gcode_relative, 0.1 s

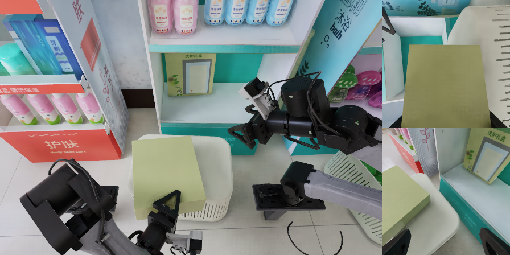R 136 -150 237, 52 64 -57, 78 -63 -1, 91. L -38 27 91, 86 -47 -20, -17 11 -98, 74. Camera -245 -2 724, 59 -2 -81, -2 -100 2

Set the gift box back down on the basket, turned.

T1 G91 G1 X0.0 Y0.0 Z0.0 A0.0 B0.0 C0.0 S92.0
T2 G91 G1 X-8.8 Y1.7 Z12.9 A2.1 B2.7 C-1.8 S37.2
